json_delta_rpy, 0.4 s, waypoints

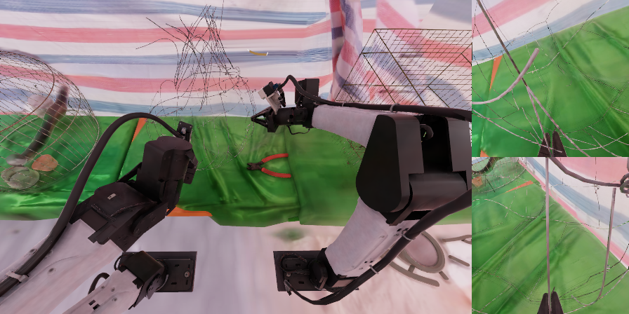R 476 -66 136, 35 84 -42, 87 -46 -19, 1. L 295 170 171, 81 17 -56, -7 -92 -38, 1. Camera 64 10 549, 51 -1 -86, -1 -100 1

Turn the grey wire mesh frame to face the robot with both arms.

{"right": {"position": {"x": -1.8, "y": -0.9, "z": 21.2}, "rotation": {"roll": 0.4, "pitch": -1.8, "yaw": 0.1}, "grip": 0.00}, "left": {"position": {"x": 2.6, "y": -2.8, "z": 16.5}, "rotation": {"roll": -0.2, "pitch": -2.0, "yaw": -0.6}, "grip": 0.00}}
